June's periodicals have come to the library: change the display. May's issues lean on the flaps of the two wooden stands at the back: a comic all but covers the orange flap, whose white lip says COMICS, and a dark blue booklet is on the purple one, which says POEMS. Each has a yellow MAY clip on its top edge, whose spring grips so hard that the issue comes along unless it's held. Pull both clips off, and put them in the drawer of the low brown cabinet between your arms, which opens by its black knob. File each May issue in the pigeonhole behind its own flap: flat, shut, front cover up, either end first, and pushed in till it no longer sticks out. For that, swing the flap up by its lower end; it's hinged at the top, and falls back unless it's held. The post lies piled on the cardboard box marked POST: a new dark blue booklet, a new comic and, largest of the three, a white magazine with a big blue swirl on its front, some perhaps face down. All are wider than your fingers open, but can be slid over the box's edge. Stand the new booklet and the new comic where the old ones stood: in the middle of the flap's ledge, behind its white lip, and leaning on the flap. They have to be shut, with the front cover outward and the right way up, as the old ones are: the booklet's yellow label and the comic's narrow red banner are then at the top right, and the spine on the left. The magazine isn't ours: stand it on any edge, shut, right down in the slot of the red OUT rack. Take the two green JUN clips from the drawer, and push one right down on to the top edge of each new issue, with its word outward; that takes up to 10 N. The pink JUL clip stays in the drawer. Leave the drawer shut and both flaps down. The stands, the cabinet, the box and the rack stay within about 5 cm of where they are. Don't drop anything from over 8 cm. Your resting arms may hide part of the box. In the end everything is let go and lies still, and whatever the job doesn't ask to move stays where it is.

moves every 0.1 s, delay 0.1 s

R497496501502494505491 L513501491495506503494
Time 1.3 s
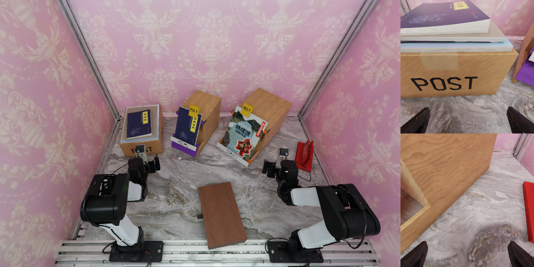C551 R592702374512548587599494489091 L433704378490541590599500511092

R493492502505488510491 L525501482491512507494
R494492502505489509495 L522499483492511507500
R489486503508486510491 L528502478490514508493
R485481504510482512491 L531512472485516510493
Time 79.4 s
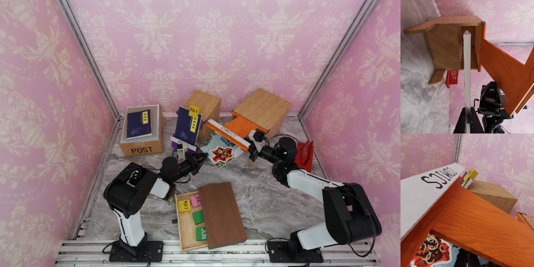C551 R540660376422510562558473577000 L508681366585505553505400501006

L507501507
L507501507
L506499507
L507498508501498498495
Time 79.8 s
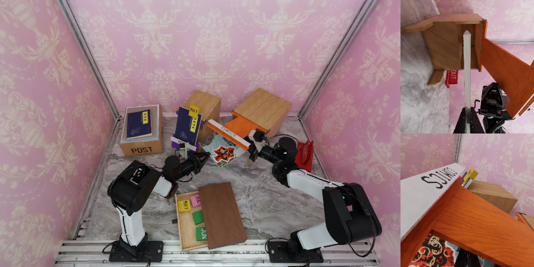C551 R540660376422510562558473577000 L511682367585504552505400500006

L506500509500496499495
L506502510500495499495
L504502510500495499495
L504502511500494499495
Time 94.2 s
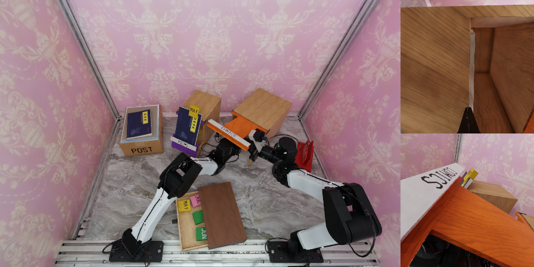C551 R540660376422510562558473577000 L557690401570510571507400506000

hold
hold
L501498499
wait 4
L501499499
hold
hold
L502498501
L503499503
L505498506
L507500508
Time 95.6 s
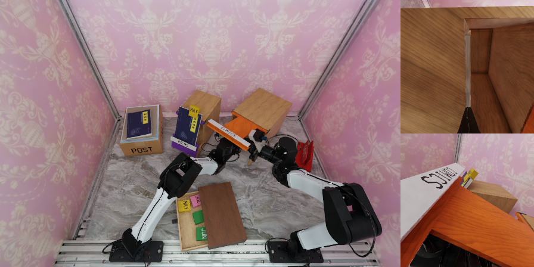C551 R540660376422510562558473577000 L557688402570508571506400505000

L508505509
L508507509
L506508507498500502500
L504506505498500502500
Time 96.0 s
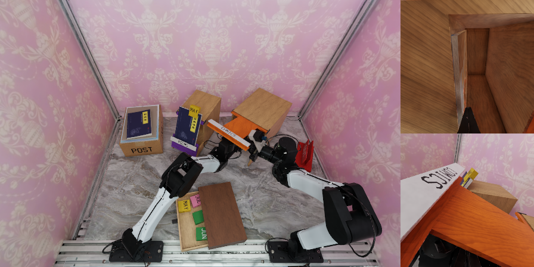C551 R540660376422510562558473577000 L560687405570507571506400505000

L502505503
L501503502
L501503502
L501501501
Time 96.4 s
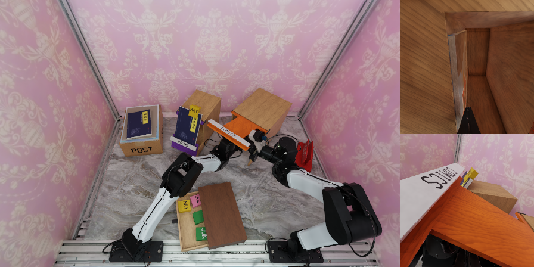C551 R540660376422510562558473577000 L560687406570508571506400506000

L493499493
L487498487
L485496484
L485493484
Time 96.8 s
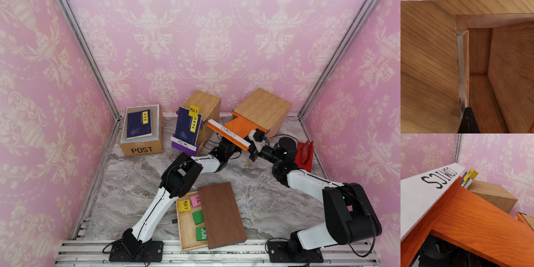C551 R540660376422510562558473577000 L558691403569512571509401508000

L488480487
L489469488504500496500
L491464490506500495500
L492465491506500495500
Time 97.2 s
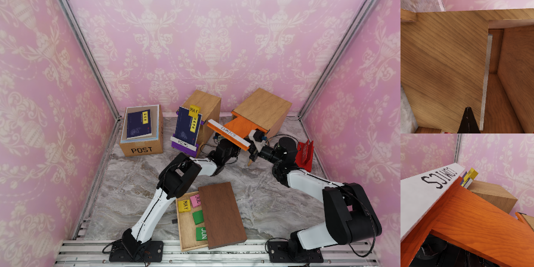C551 R540660376422510562558473577000 L554693399569516571511401511000

L493470491505500496500
L492474491504500496500
L492474490504500496500
L494473492504500496500
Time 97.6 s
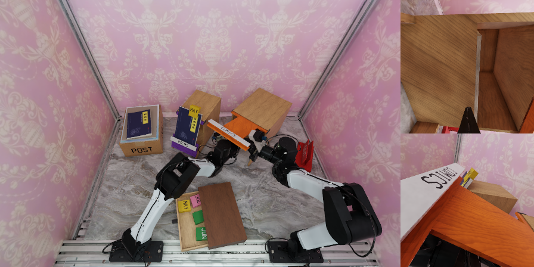C551 R540660376422510562558473577000 L552692397569515571511401510000

L497473495505500496500
L498473497505500496500
L498474497504500496500
L498476496504500497500
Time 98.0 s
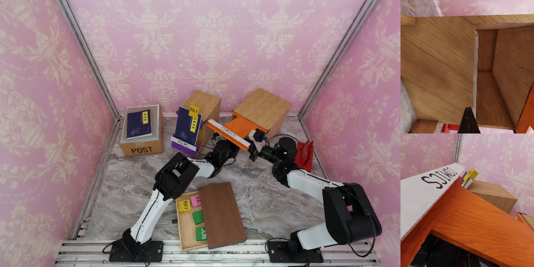C551 R540660376422510562558473577000 L552691397569514571510401510000

L498476496504500497500
L498476496504500497500
L498476497504500497500
L498476497504501497500
L499478498504501497500
L500483497503501497500
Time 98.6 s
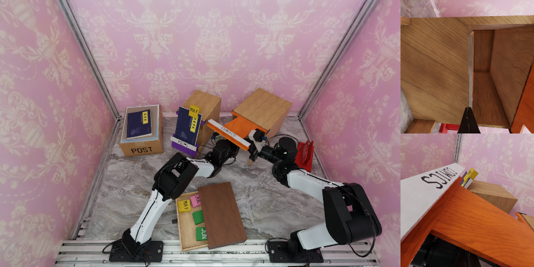C551 R540660376422510562558473577000 L552689397569512571509401508000

L500487497502501498500
L500487497
L500488497
L500488497
L500488497
L500487497
L500488497
L500488497
L500490498
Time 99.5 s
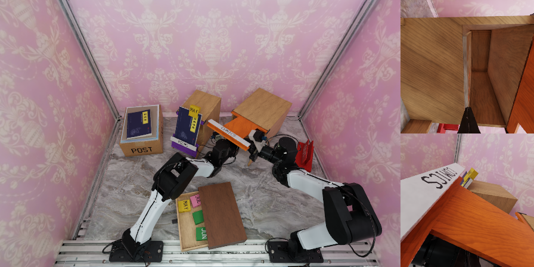C551 R540660376422510562558473577000 L552687397569512571509401508000

L500491498
L500491498
L500491498
L500491498
L500492498
L500494499
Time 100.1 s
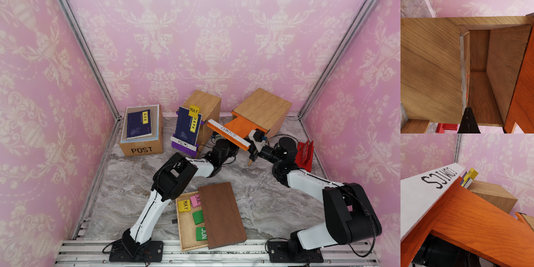C551 R540660376422510562558473577000 L551686396569511571508401507000

L500497499
hold
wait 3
L499504496505496505514
L497508493510493510508
